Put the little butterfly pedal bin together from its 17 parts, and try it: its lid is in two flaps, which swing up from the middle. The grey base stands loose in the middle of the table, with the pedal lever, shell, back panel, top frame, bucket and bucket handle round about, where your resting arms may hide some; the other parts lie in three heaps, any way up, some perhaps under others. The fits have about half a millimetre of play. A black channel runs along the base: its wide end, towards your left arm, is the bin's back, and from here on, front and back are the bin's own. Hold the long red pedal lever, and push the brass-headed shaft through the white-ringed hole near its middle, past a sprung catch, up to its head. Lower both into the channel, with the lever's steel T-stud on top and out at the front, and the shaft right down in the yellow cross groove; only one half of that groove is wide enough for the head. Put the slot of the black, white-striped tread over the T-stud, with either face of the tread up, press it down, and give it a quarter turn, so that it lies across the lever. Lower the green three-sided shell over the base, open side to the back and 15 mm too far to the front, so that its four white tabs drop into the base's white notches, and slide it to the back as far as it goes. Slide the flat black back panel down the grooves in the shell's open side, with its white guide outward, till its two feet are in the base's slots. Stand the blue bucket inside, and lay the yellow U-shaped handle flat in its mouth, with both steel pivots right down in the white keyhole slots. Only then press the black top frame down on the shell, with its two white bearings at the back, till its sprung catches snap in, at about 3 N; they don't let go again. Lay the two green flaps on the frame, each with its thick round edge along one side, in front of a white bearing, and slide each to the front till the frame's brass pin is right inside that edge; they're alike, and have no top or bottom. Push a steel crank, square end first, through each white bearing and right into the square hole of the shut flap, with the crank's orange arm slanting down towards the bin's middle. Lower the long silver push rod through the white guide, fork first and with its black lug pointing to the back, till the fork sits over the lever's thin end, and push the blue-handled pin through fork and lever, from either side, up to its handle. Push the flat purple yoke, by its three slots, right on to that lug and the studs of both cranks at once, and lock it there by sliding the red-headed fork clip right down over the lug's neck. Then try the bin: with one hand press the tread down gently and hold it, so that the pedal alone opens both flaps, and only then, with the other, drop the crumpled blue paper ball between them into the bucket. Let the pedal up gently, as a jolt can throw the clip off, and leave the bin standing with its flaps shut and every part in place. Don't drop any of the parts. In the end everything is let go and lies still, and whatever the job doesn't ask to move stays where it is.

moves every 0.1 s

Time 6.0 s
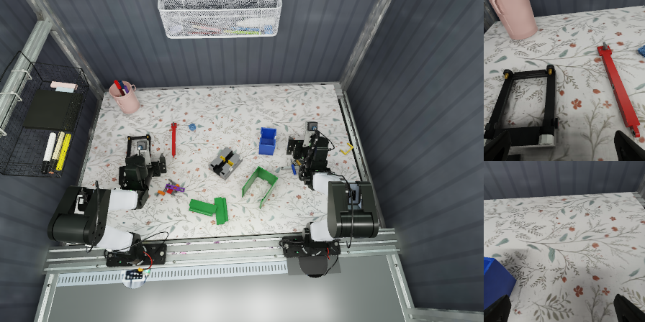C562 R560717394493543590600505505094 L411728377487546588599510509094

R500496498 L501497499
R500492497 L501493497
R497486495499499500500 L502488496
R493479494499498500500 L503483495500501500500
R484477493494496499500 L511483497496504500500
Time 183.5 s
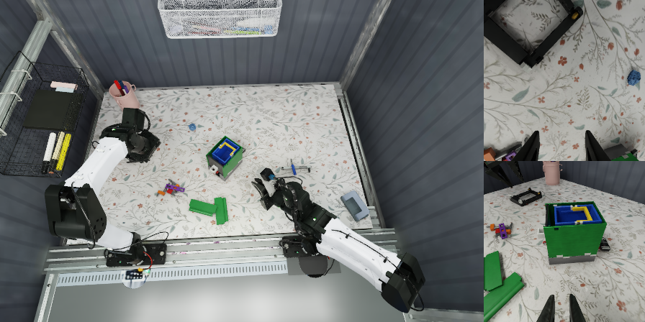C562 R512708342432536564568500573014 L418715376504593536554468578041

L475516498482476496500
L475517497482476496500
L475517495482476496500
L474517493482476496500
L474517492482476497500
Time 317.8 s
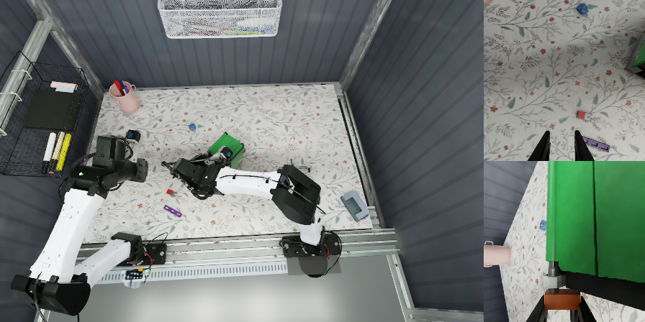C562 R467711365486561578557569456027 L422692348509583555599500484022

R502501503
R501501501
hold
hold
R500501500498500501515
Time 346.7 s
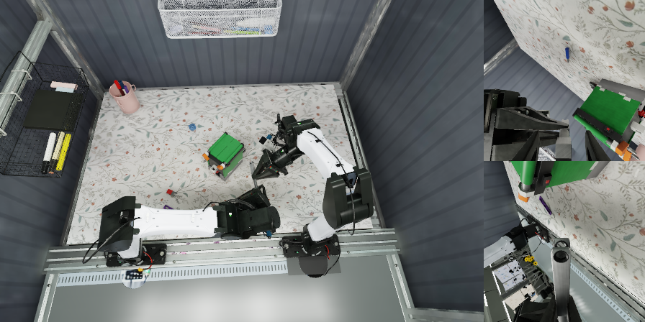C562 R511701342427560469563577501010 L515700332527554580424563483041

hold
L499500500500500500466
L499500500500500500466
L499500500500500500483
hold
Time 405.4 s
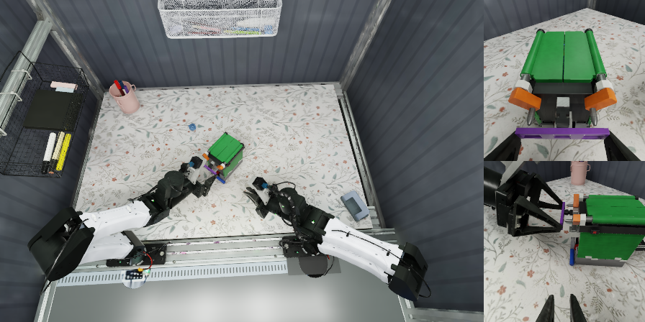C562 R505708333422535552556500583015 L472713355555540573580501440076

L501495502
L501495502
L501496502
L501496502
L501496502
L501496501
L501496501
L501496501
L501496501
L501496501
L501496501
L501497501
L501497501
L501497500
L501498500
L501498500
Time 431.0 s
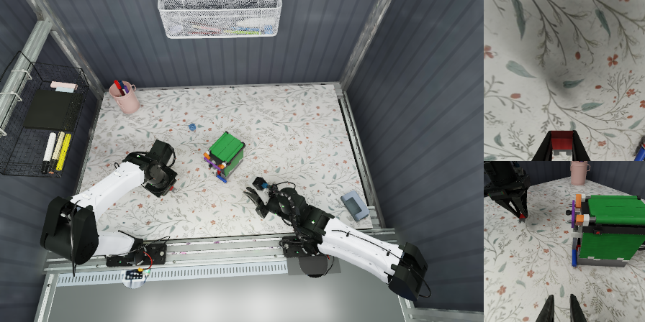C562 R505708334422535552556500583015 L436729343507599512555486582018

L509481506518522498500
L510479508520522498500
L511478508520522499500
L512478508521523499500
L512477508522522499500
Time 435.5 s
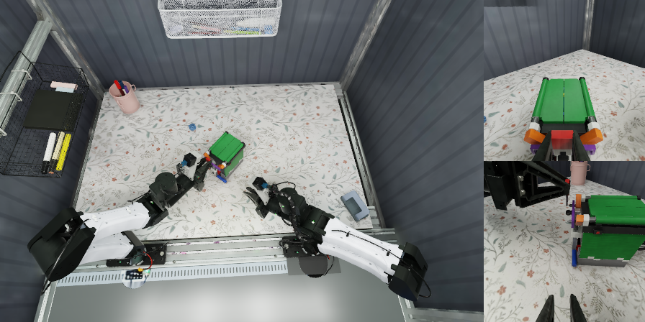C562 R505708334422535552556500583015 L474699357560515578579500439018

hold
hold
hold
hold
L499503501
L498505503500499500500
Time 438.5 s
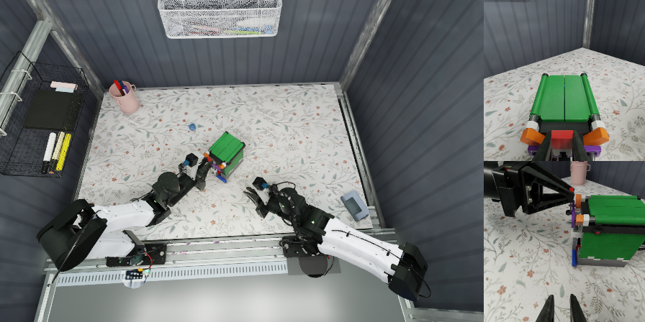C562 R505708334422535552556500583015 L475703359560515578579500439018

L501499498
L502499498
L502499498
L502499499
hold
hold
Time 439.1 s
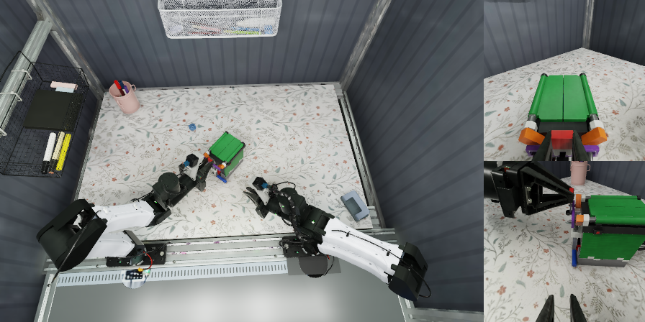C562 R505708334422535552556500583015 L475703359560515578579500439018

hold
hold
L499501501
L499503501
L499505501
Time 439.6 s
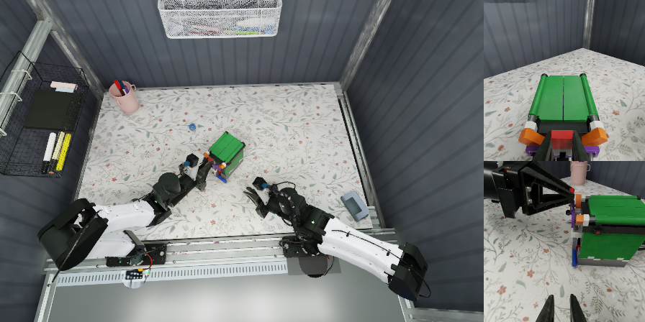C562 R505708334422535552556500583015 L475703359560515578579500439018

L499506501
L499506500
L499504500
L499503500
L499503501
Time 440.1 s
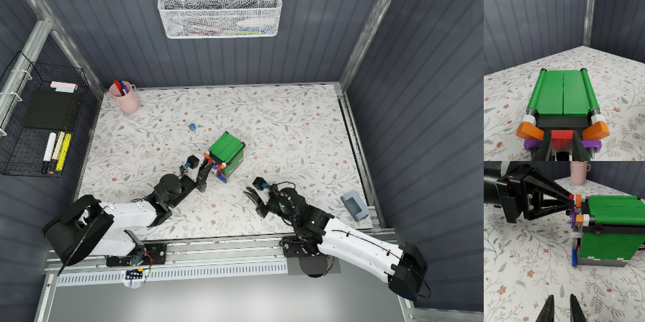C562 R505708334422535552556500583015 L475705359560516578579500439018

L499502501
hold
hold
hold
L499501500499500500515
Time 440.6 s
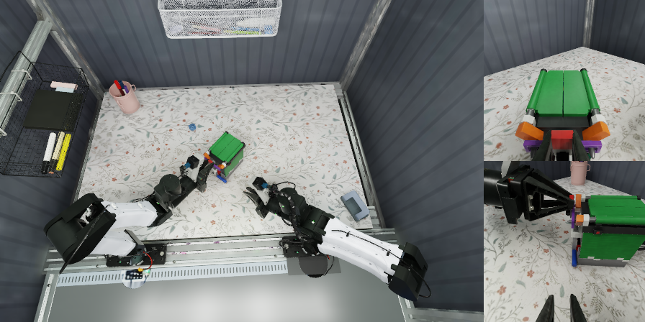C562 R505708334422535552556500583015 L475706359560515578579500439020

L499501500499500500515
L499501500499500500510
hold
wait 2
R499496502497501499495 L498501495
R498492505494502499495 L496500491
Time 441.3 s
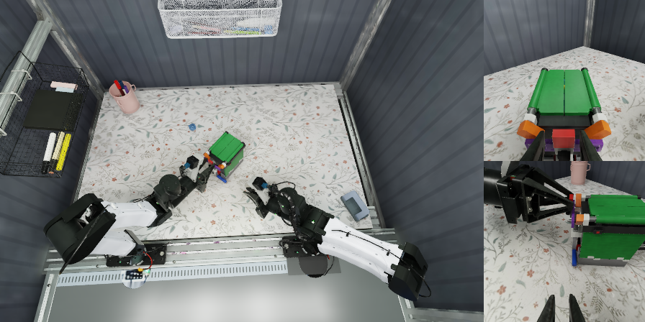C562 R505708334423536552556501583013 L474706358560515579579500439032

R495483510488504499495 L491497485
R493476514484505499495 L487494481
R491473517479506499495 L484488478
R490475517475507499495 L483486477
R491480517473507499500 L484488479498500502505
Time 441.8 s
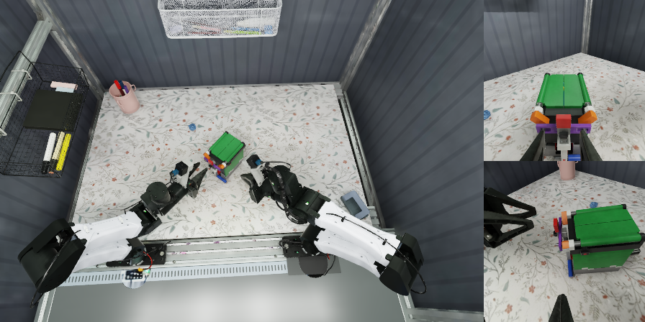C562 R500696343429548552564514575000 L468698351561509578579499439033

R492484515471508499500 L483495482496499504505
R494487515471508499500 L485507489493498508518
R494487515471509500500 L487512495492498509516
R495491515470510500508 L489512502491497510508
R496494515470510500500 L490505506492496510500
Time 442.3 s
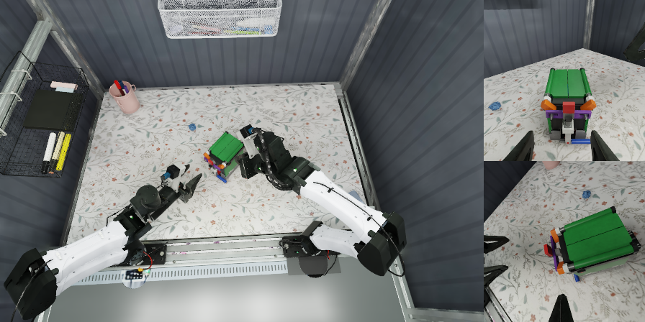C562 R496687354436563544573535558000 L463697347559517579580500440051

R498496515470510500500 L492496513492495509500
R499496514470511500500 L494492518493495509500
R500498512471511500500 L494497530490494511500
R500500510472510500500 L495501537488494512500
R502503504477508500500 L498505532489496511500
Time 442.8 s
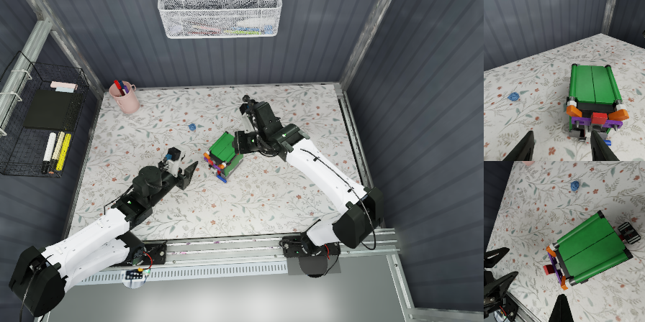C562 R494683365441574533580549534000 L459696358548533582586502449051

R503505503479508500500 L498507530490497509500
R503505503479508500500 L497506531491497508500
R502502507480508500500 L497506539491496508500
R502503508480509501500 L496508540490497507500
R503505506479509500500 L494510539490497507500
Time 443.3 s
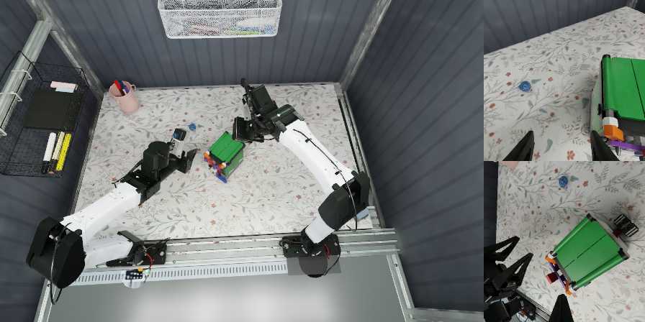C562 R494682371444579526583553517000 L456701371539548579589503455051

R504505505479509501500 L493512537490497506500
R504505506479509501500 L493514536491498505500
R505507505478509501500 L492517535491498505500
R505507505479509501500 L490517535491498505500
R506508504478509501500 L490519534491498504500
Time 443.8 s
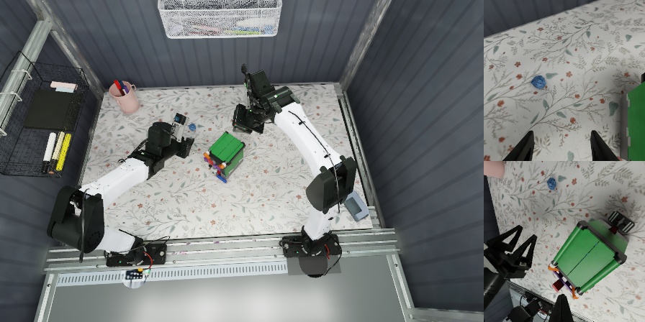C562 R495682379446582518583556496000 L451709386530561574592502461051

R506509503478510500500 L489519534491498503500
R506509502478510501500 L489521532491498503500
R507511501478510501500 L491523533492498503500
R508513500478510501500 L494524533493499502500
R508513501478510501500 L496524533493500502500
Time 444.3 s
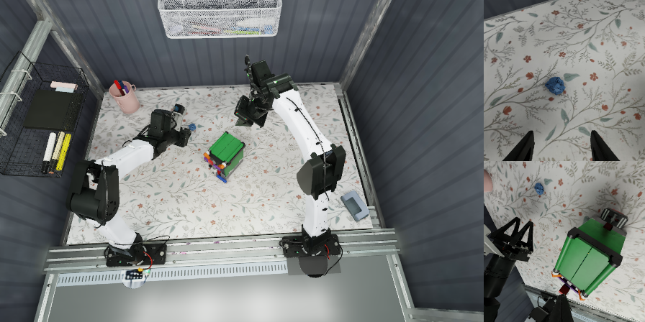C562 R497684386447584509580554473000 L444720401523570567594500467051

R507517502478510501500 L502524534495501501500
R507522502478510501500 L508523536497501501500
R506522500480509501500 L511519530
R505528500481508501500 L511518525
R503532501483508501500 L510517521
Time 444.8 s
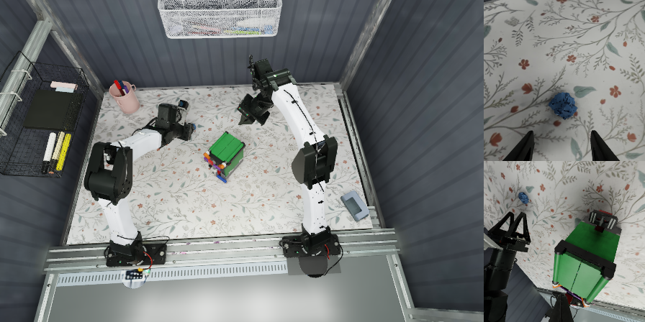C562 R500692390447585501575547454000 L445730412522574563595499468051

R502540499486506501500 L509510516502502500500
R501548497489504501500 L507503512503502500500
R500547496491502501500 L506497508503502500500
R499540496496501502500 L506495508503502500500
R498531497499501503500 L506496507503502500500
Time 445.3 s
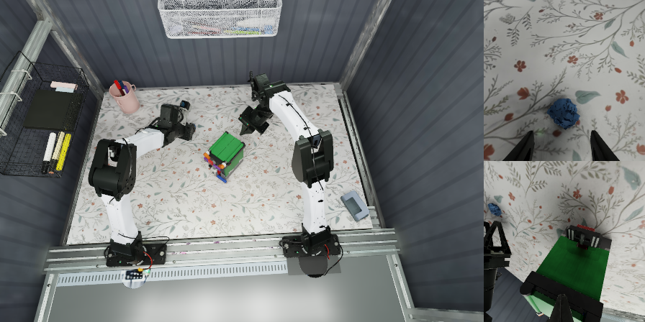C562 R501708390449586494574541446000 L445733414522574563595499468051

R499528494499501503500 L506496507503502500500
R499517495500500503500 L505497506
R499507496502500504500 L503499504
R499502496501500503500 L502501501
R500502495
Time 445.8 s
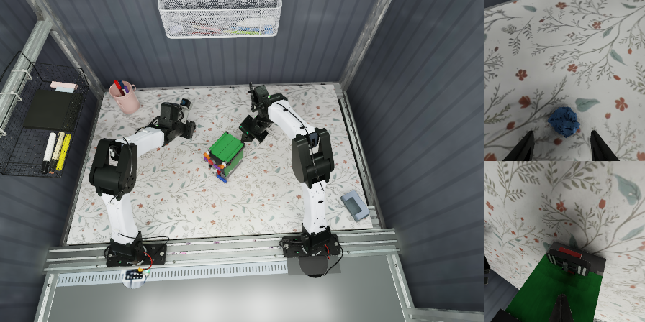C562 R501720389448585494574541446000 L446731416523573565594500467051

R500501494
R501503492
R501504491
R501504491
R501503492
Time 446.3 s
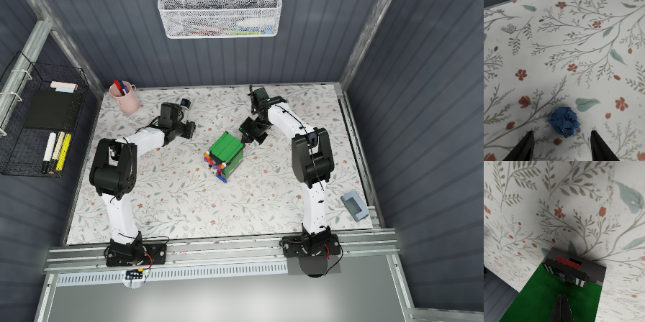C562 R501724390448585495573542446000 L446732416523573565594500467051

R501501492
R501498492
R501497491497500502500
R502498490497500502500
R502497490497500501500
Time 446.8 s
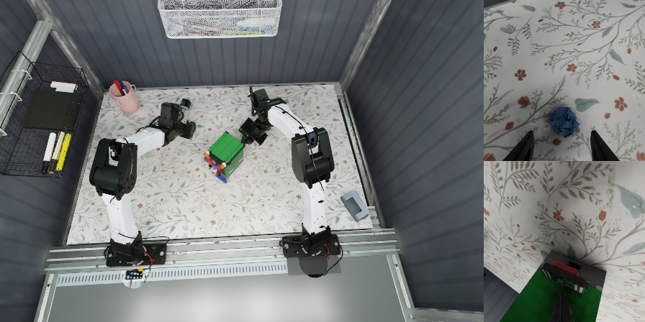C562 R501725390447585495573542447000 L446732416523573565594500466051

R501496491497500501500
R500494492
R501495493
R501498494
R501501496
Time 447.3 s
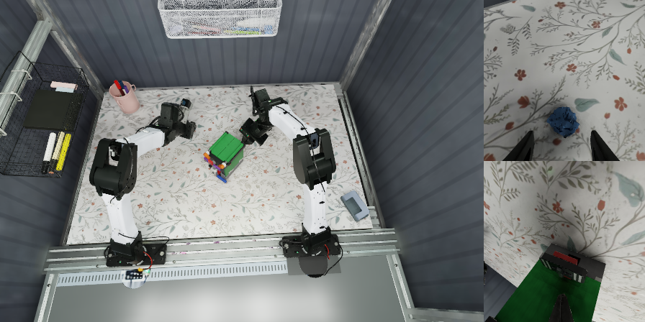C562 R501723388446584495573543446000 L446732416523573565594500466051

R501502497
R501502499
hold
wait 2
L502505501
L504510503
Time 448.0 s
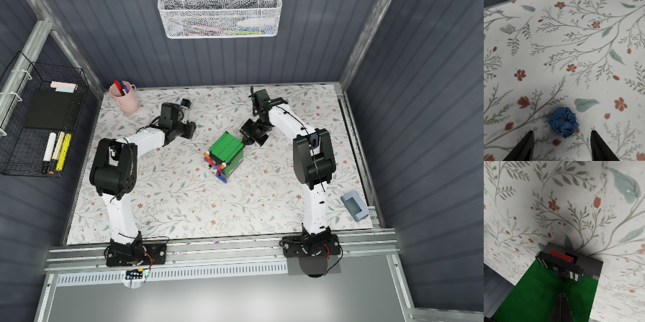C562 R501723387447584494573542446000 L446732416523573565594500466051

L505514504
L504513505
L502506506
L501501508
L501500509
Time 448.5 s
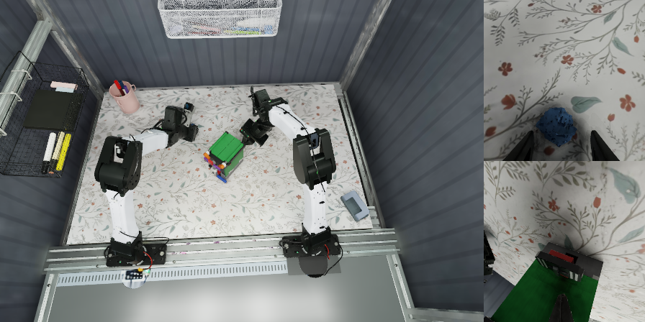C562 R501723387447584494573542446000 L448738416523574563594500465051

L501501509
L501501507
L501501507
L501500507
L501499507
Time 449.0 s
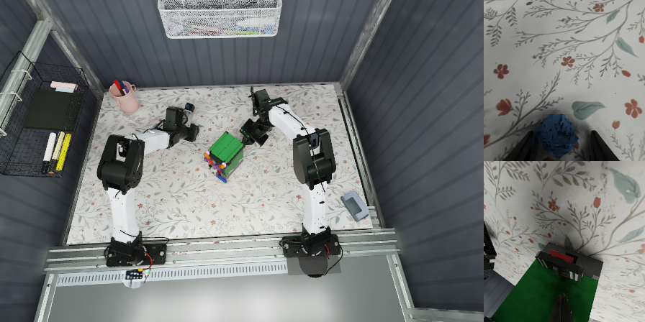C562 R501723387447584494573542446000 L448740417523573564594500465051

L500498505
L500498504
L499498503
L499498503
L499498503
L499499503
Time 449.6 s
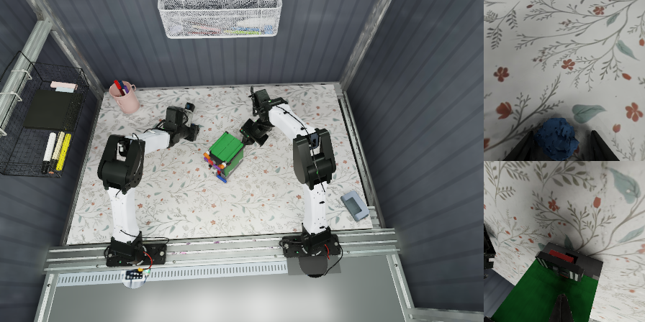C562 R501723387447584494573542446000 L448740418524573564594500466051

L499499502
hold
hold
hold
L499500500500500500469
L500500500499500500469
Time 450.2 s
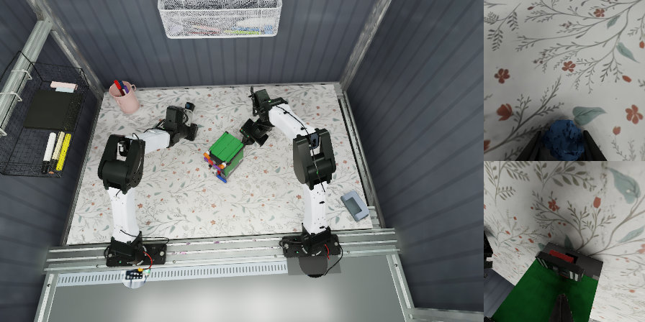C562 R501723387447584494573542446000 L448740418524573565594500466035

L500500500499500500484
L500500500499500500488
L499502499499500500488
L499503498499500500488
R499504501501499501500 L499494498
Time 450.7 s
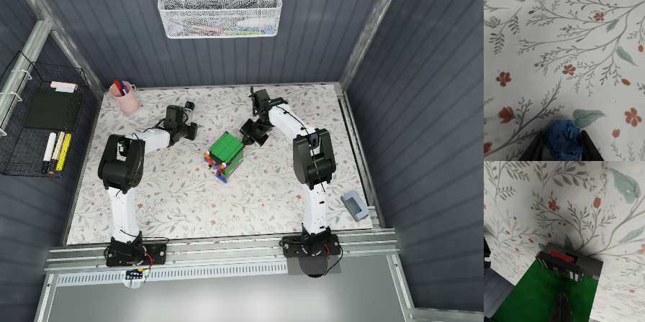C562 R501723388447584494573542446000 L449739419524572565594500466034

R498508502 L499485498
R499511502 L503471495499502500490
R499514499 L507455493501504500490
R500514497 L512443488502506500490
R501513496 L516435484504508499490
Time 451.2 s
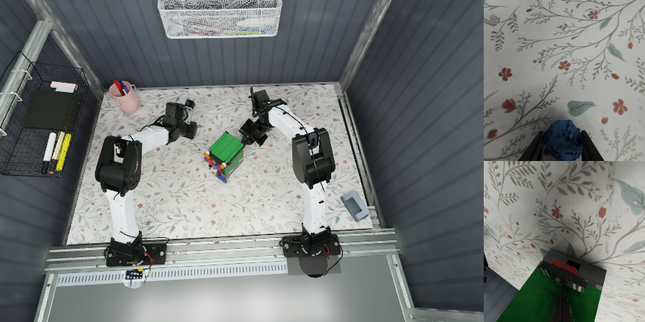C562 R500725389446584495572544446000 L449736416523576561594499465034

R501511496 L518437483504509499490
R501511496 L517443478503510499490
R501512496 L516448475501510499490
R501512496 L514451473501510500490
R501512496 L514449471502511499490
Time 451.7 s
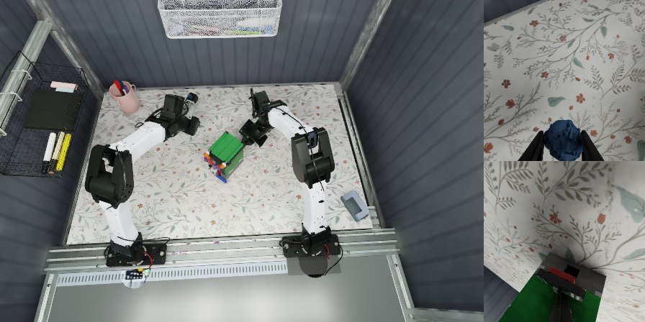C562 R500727390446584496572544446000 L455717409529575560590500457034

R502512496 L514448470502511499490
R502512496 L512449469502511499490
R502512495 L512450467502511499490
R502513495 L512452465502511499490
R502513495 L512455464502511499490
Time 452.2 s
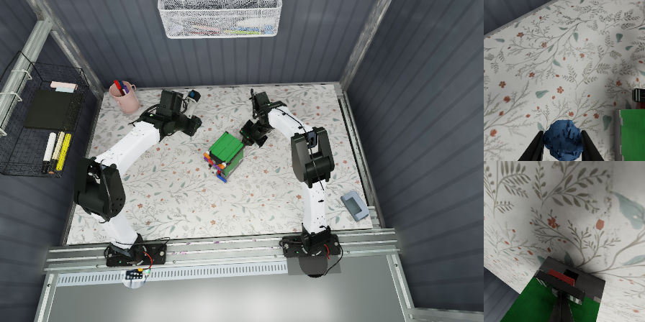C562 R501728390446584496572544446000 L460703399535575557585500448034

R501514495 L513456462502513498490
R502515494 L514457460502514498490
R502515494 L513459460502514498490
R502516494 L521465460502516498490
R502517494 L527471460502518498490
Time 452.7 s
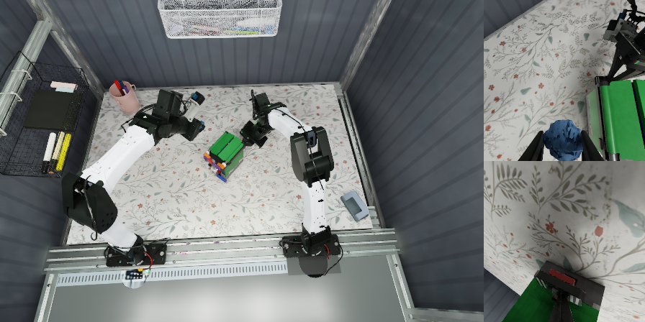C562 R501730391445584496572545446000 L466692387543575551577500436034

R501517493498498500500 L535484464502520498490
R501516493498498500500 L536492470502520498490
R501514493 L533495477502518498490
R501512493497498500500 L525496483502514498490
R501511493497498500500 L521499487502512498490
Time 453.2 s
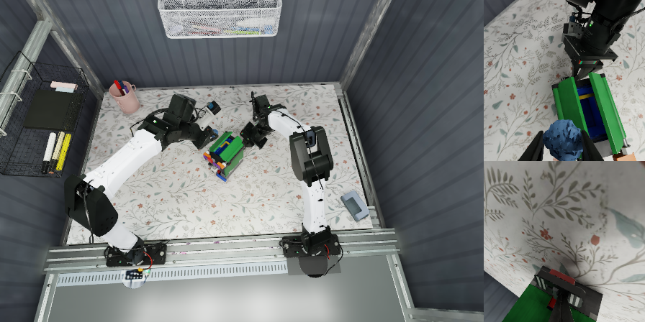C562 R501732391445584496572545447000 L478691378552574542563500422034

R501510492497498500500 L519500489501511498490
R500509493 L518499490502510497490
R500508493 L517498492502509497490
R500508493 L515497493502508497490
R500507493 L514497494502508497490
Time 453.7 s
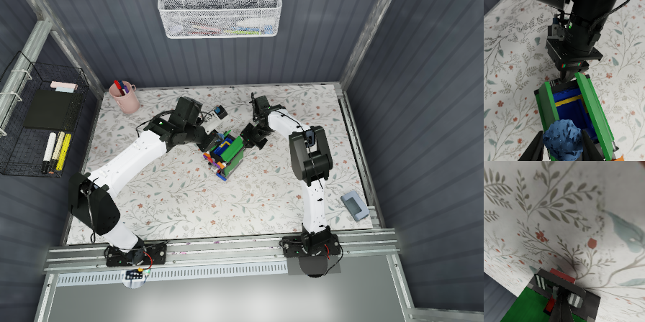C562 R501734390445584495572544447000 L483693376555575537557499418034

R500505494 L514498494502508497490
R500502496 L514496494503508497490
R500501498 L513495494503507497490
R500500498 L511495496503506497490
L508495497502505497490
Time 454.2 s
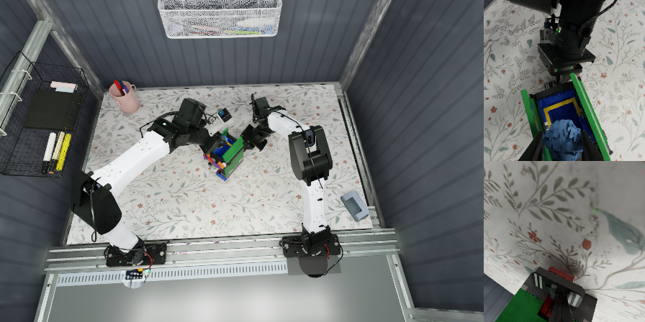C562 R501735389445584494573544447000 L485694374557575535553499415034

L506495498502504497490
L506494498502504497490
L505494498502503497490
L505494499502503497490
L505495499502503497490
L503496498501502498490
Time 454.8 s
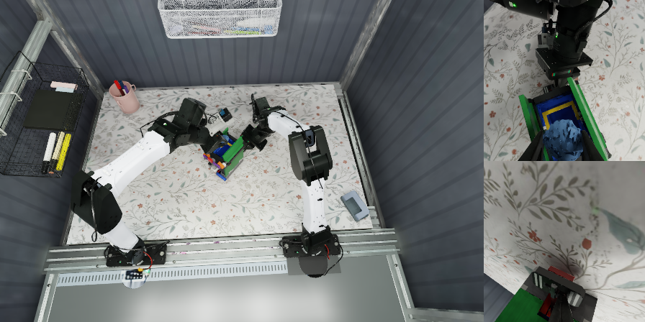C562 R501735389445583494573544447000 L487693374559573535551499414034

L502497498
L500499498
hold
hold
hold
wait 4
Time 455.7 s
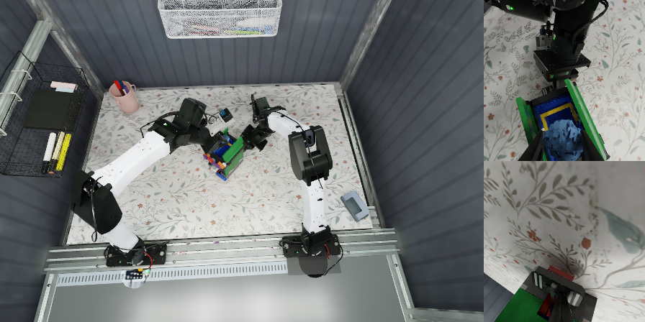C562 R501735389445583494573544447000 L487693374560573534551499414034

hold
L499498500
L499498500
L499498500
hold
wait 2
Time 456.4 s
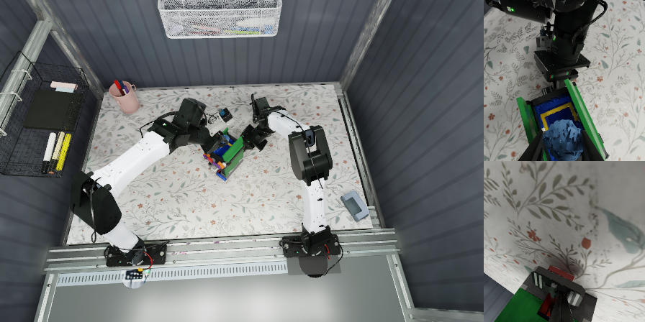C562 R501735389445583494573544447000 L487693374560572534551499414034

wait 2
L499503501
L498506502
L498507502
L499508502
L501507503
L501505503
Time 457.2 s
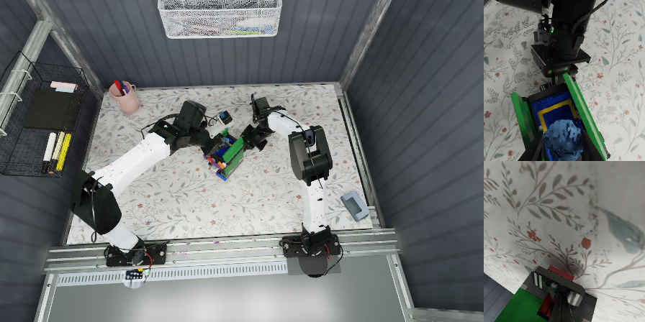C562 R501735389445583494573544447000 L487695373559573533551498414034

L501502504
L501500504
L501499503
L501500503
L501500503501501499515
